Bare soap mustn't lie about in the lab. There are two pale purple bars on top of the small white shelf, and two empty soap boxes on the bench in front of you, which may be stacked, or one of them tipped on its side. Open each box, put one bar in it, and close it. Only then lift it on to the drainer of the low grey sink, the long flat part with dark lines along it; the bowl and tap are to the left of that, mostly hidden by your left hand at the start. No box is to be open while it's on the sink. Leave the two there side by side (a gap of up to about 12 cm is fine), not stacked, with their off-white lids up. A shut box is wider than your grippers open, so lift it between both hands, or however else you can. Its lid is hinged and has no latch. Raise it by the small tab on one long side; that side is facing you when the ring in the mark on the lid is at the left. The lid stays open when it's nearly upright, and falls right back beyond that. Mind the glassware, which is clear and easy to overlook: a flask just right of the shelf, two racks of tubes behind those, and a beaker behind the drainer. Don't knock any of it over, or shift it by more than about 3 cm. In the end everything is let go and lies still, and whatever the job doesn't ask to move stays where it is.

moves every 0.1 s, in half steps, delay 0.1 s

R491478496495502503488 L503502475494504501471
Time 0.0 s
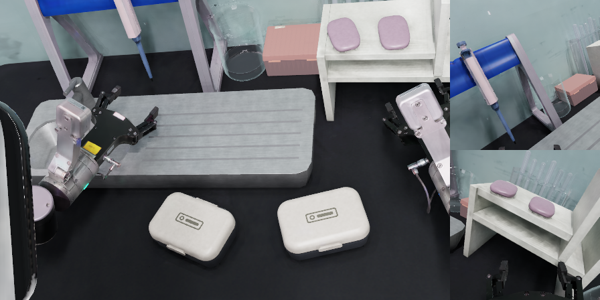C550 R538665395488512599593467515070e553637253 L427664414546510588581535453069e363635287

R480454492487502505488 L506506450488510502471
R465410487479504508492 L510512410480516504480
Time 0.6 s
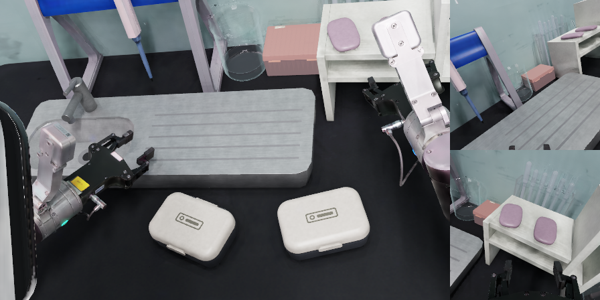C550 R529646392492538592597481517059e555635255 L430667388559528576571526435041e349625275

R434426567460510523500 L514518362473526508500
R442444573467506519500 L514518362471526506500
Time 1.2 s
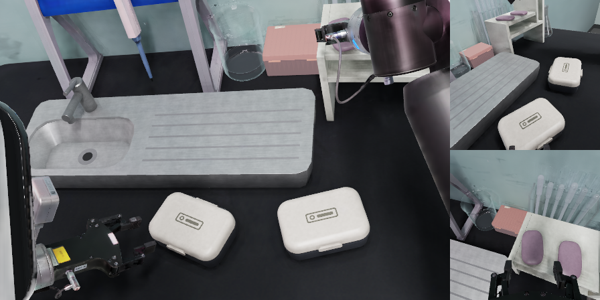C550 R517634405490562578599501513059e545630286 L435672348572550547551507414041e334603270

Re535478499 L508510421483514506500
R510500500 L504504460492508502500
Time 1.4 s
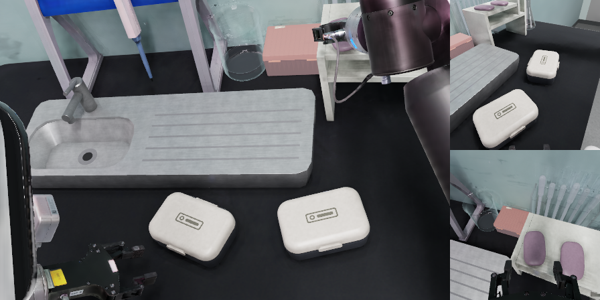C550 R516634405489562578599502513059e546628286 L436673338574555539545501411041e332597271

R506500499 L501502485
hold
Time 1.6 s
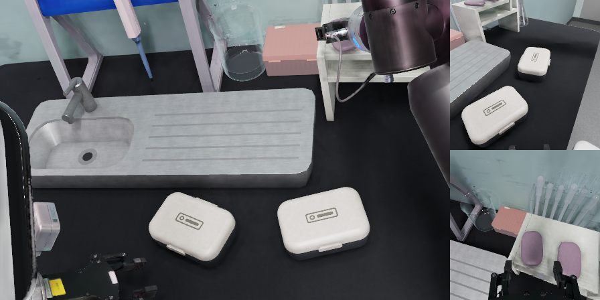C550 R517634405490562578599501513059e548627286 L436674335575556536543500410041e332596271

hold
hold
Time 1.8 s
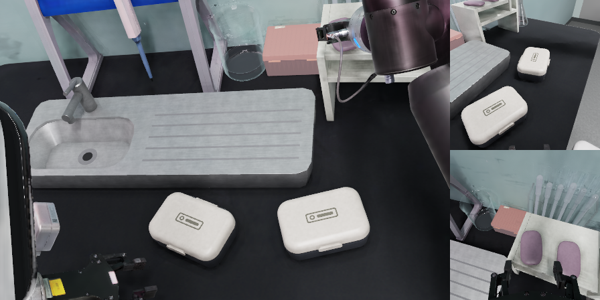C550 R517634405490562578599501512059e548628286 L436674335575556535543500410041e332595271

hold
hold
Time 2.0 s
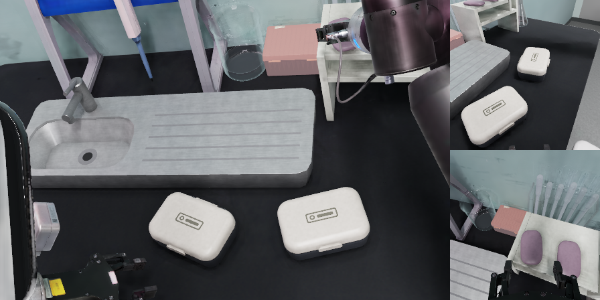C550 R517634405490562578599501512059e548627286 L436674335575556535543500410041e332595271

hold
hold
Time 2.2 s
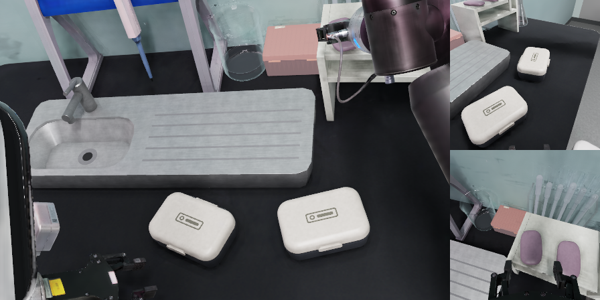C550 R517634405490562578599500512059e549627286 L436674335575556535543500410041e332595271

hold
R498516519 L510520508
R496532538 L522540516
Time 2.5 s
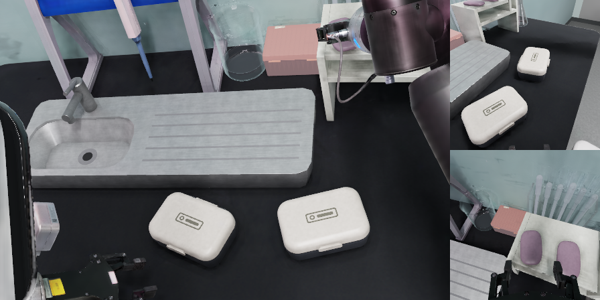C550 R517634406490562578599501512059e549627286 L436674335575557535543500410041e332597271

R496548550 L532554526
R491550557498498498500e505466534 L537558531
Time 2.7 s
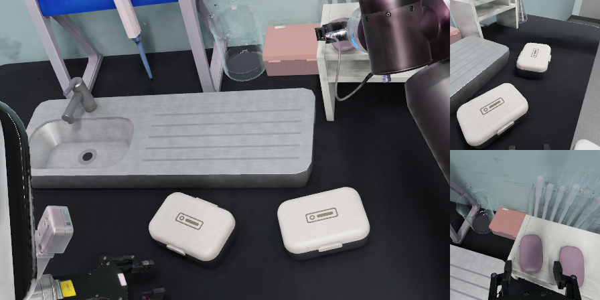C550 R517638410490562578599501512059e549625288 L438679336574557535543500410041e335604269

R493542544e506470527 L533546530
R504530528 L528530527
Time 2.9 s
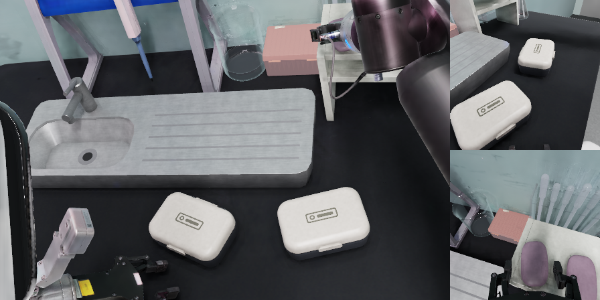C550 R515643415489562578599501513059e549623291 L442685339575557535543500410041e339612269

R504524518 L519514525
R498526511 L515504521
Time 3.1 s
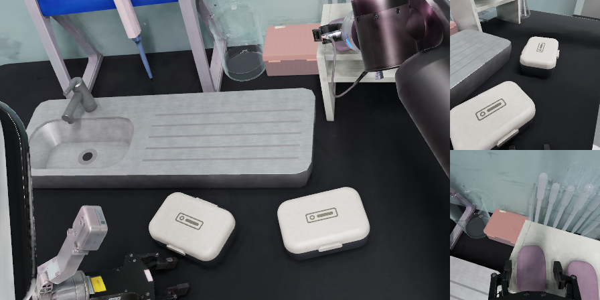C550 R516645418490562578599500513059e549621293 L444688342575556535543499410041e341617270

R497514505500500500460 L509484514
R498506502500500500460 L506466507
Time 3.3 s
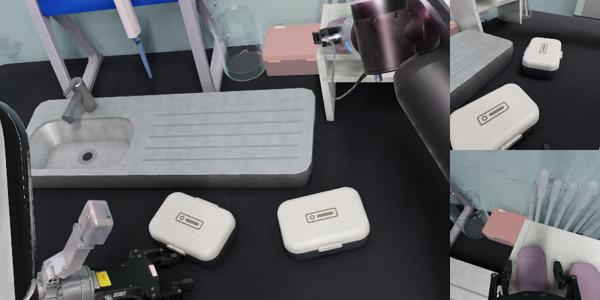C550 R516647419490562578599500513053e548621293 L445688343575556535543499410041e342618271

R498502500500500500460 L506446509
R498504500500500500460e509492502 L507438513
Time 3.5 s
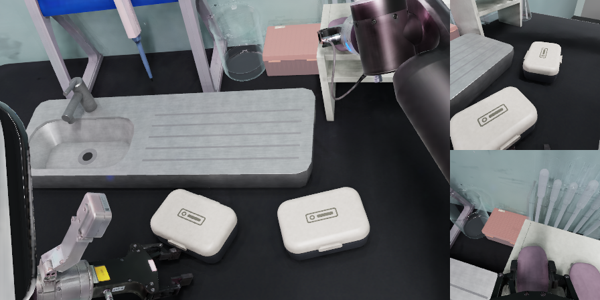C550 R516648419490562578599500513043e549621293 L445684344575556535543499410041e342617271

R498502500500500500460e509490502 L510438520
R504502499498500498460 L514438528
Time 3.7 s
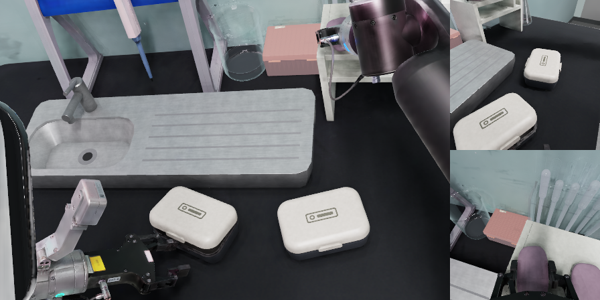C550 R515648419489562578599500513043e549621293 L446678345575557535543499410041e341616272

R502504500 L519442535
L525446540
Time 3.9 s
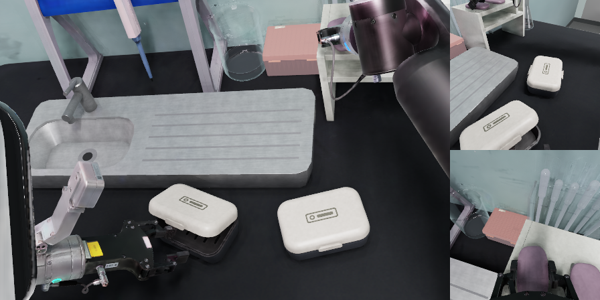C550 R516648419490562578599500513043e549620293 L447673348574557535543499410041e341616274

L527454543
L530460545
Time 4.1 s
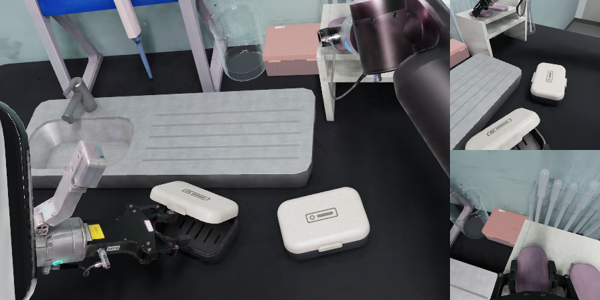C550 R516648419490562578599500513043e549620293 L449668352574557535543499410041e342617277

L525472542
L522478536
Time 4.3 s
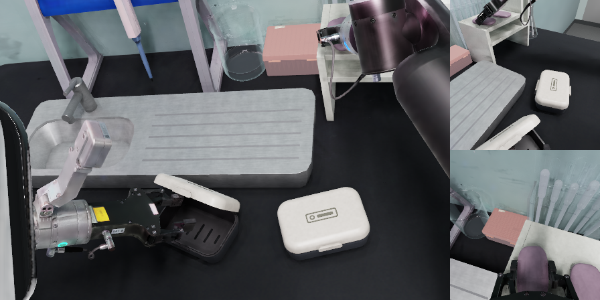C550 R515648419490562578599500513043e549620294 L452665356574557535543499410041e345620280

L514488520
Re508494498 L507494507
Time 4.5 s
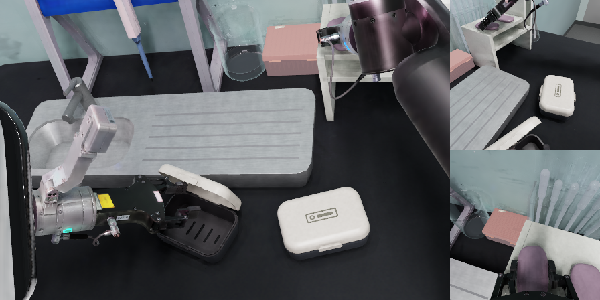C550 R515648419490562577599500513043e549620294 L454663359575556535543499410041e346621283

Re508494498
hold
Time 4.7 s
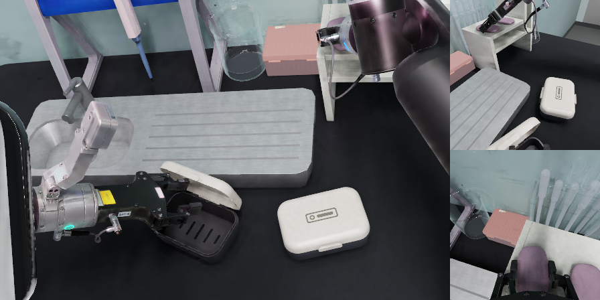C550 R515648419490562578599500513043e550619294 L454663360575556535543499410041e347621283

hold
hold
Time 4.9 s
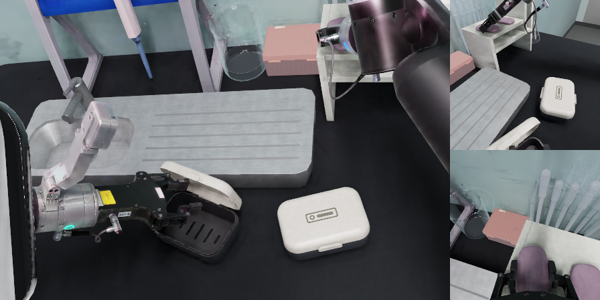C550 R515648419490562577599500513043e550619294 L454663360575556535543499410041e347621283

R503482485 L493486487500506502500
R505462473 L485472477499510504500
R507452437 L494460511499530513500
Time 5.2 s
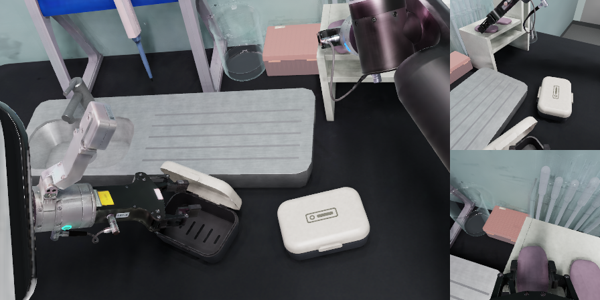C550 R516647417490564576599500513043e551619292 L453661358575557533541499409041e346620284

R509448406 L510454549498550519500
R487468388502496500490 L520460616504554522500
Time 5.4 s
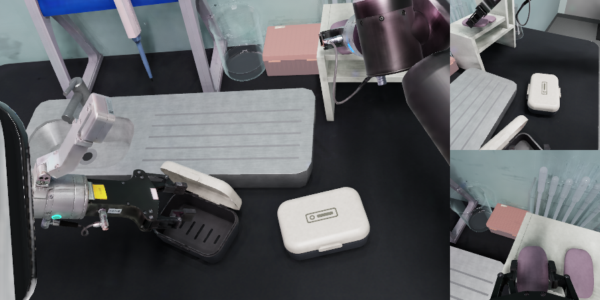C550 R516642409490564576599500513043e554621288 L454659357576562520527498404041e347617291

R460476388500492500490e538510437 L532476645504554520500
R418488399496488501490e521504465 L534498636501544516500
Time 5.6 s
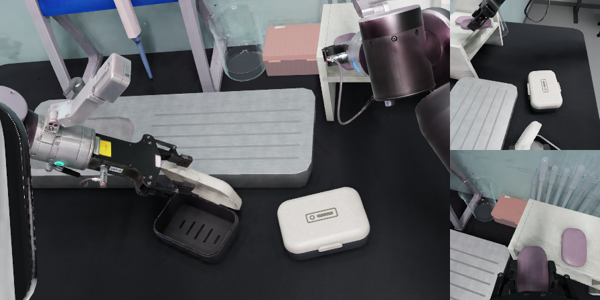C550 R515640398489564576599500514043e557624281 L455657368574568504506500400041e354614307

R400492412495486497490 L530514616501536514500
R379494417495482497490 L517542564500520508500
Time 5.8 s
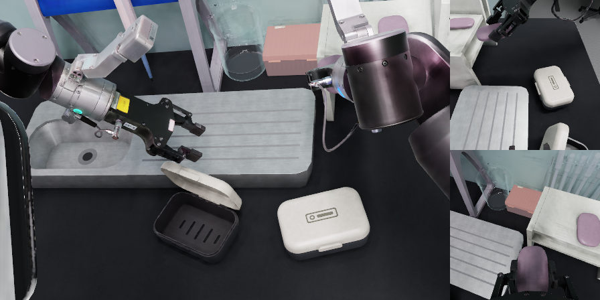C550 R507640388487566574598499518043e558624278 L458658381569572493490500400041e366611321

R373492418496482499490e479510515 L510554527e532484524
R373496418494482501490e484500524 L498542502e500486508
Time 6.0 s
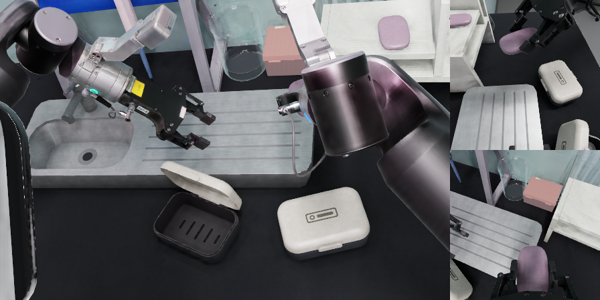C550 R496641379484569571597498523043e556627278 L461662386568573489485500401041e373609327

R379494421496482499490 L494516501
R384510424496482501490 L497498505
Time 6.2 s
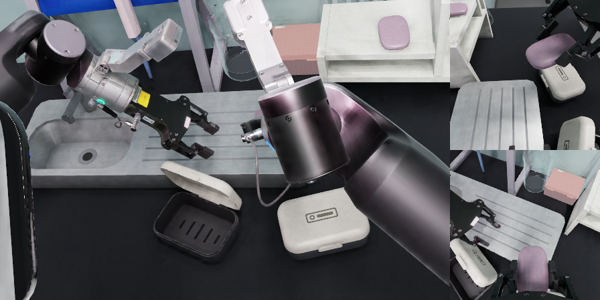C550 R484641371481571568596498529043e553627280 L460665386567573489485499401041e373608327

R384524424495484503490e473504526
R395554428494486501490e480500521
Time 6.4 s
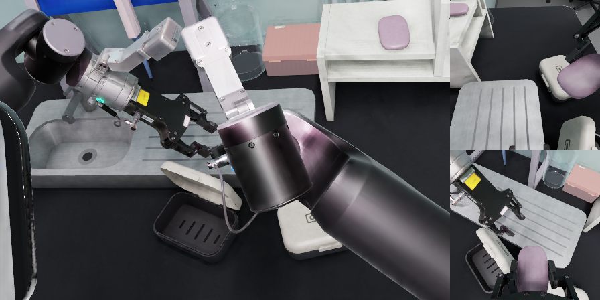C550 R473644363477572565594499534043e550629282 L460665386567573489485499401041e373608328

R405570434496486499490 Le493480507
R426566448496488499490 Le493478507
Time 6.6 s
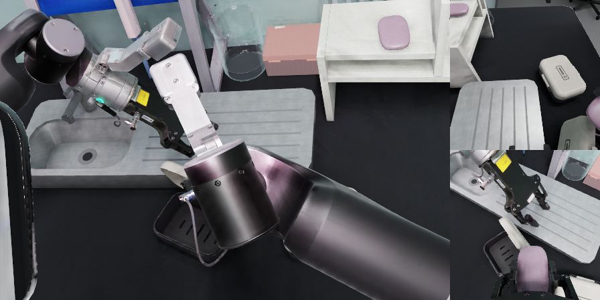C550 R463650356474573563592499538043e548629283 L460665386568573489485499401041e373607328

R442554459494492501490 L495502503
R472524481
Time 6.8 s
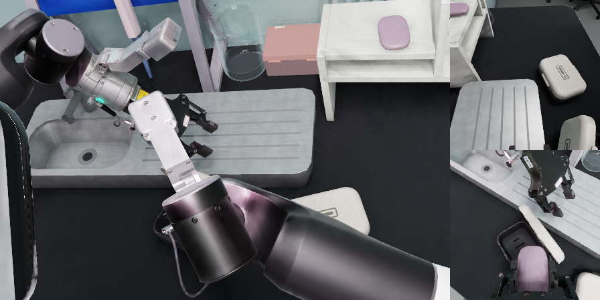C550 R456657351473575560591499542043e545632283 L460665387567573489485500401041e372605328

R486504493e500496508 L504500497
R496492503e504490509
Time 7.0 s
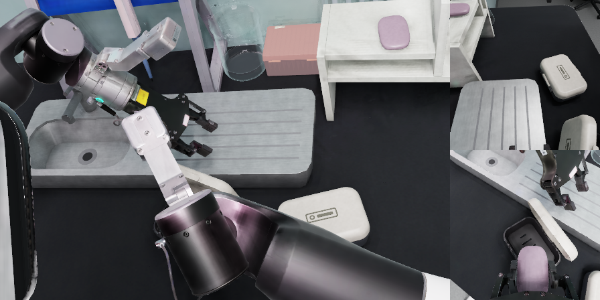C550 R454660349472576559590500543043e544633283 L460665387567573489485500401041e372605328

R501492504
R500494502
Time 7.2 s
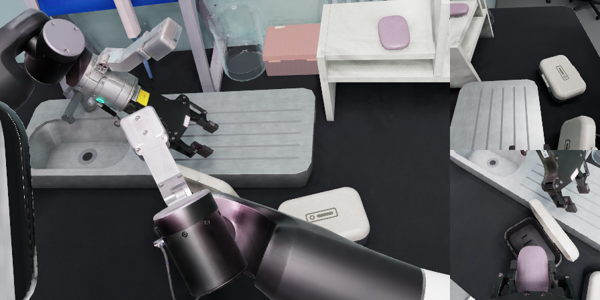C550 R454659349472576559590500543043e544632283 L460665386567573489485499401041e372605328

R500494502
R498494502
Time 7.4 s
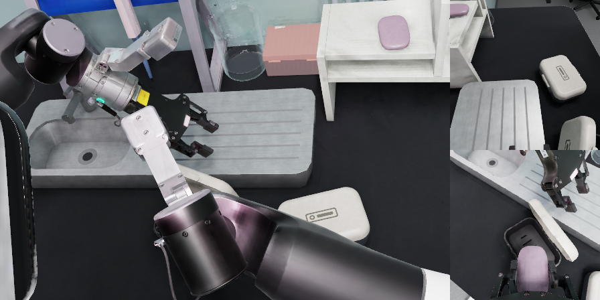C550 R454659350472575559590500543043e544632283 L460665386567573489485499401041e372605329

hold
hold
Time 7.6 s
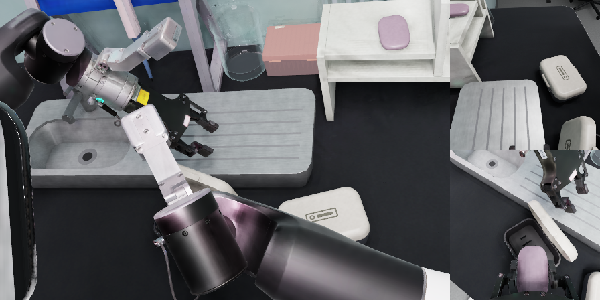C550 R454659350472575559591500543043e544632283 L460665386567573489485499401041e372605329

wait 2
R496520509
R494540520
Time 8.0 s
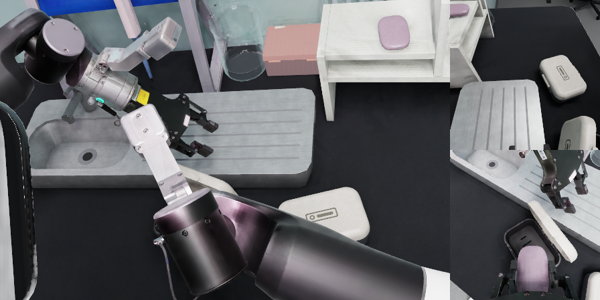C550 R454659350471575560590501543043e544632284 L460665386567573489485499401041e372605329

R492566530500502498490
R487580535
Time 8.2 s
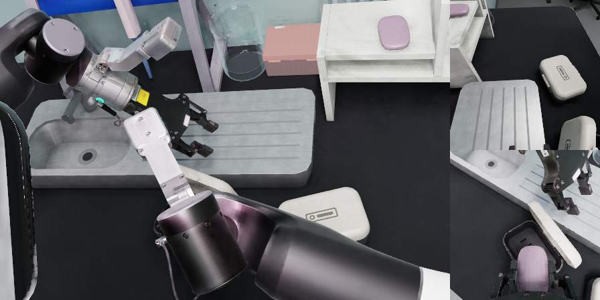C550 R453664353471575560591501543043e544632284 L460665386567573489485499401041e372605329

R486576531500502498490
R492566528
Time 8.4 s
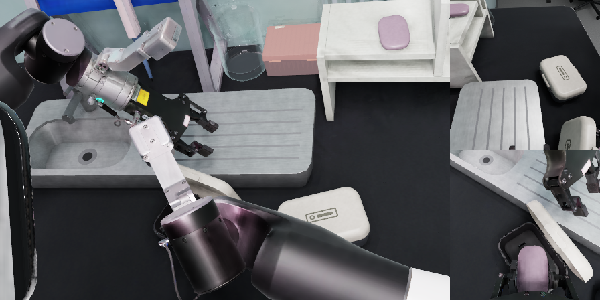C550 R451671356472574560591500542043e542632284 L460665386567573489485499401041e372605329

R492548522
R495536515
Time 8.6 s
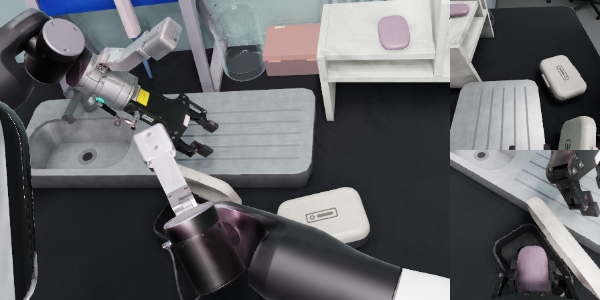C550 R450677359472575561591500542043e541633285 L460665386567573489485499401041e372605329

R495526513
R495526513
